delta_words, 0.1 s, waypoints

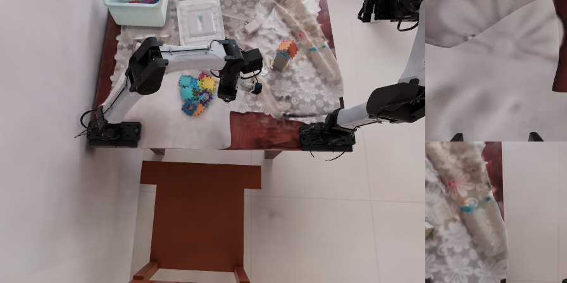R 472 615 541, 2 89 46, 100 -2 -2, 95. L 49 882 419, 1 100 -4, -20 -4 -98, 48. Camera 917, -1 97 26, 100 1 0

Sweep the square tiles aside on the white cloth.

L left 27 down 14 away 11 tipaway 2 ccw 2 tipleft 1 close 1
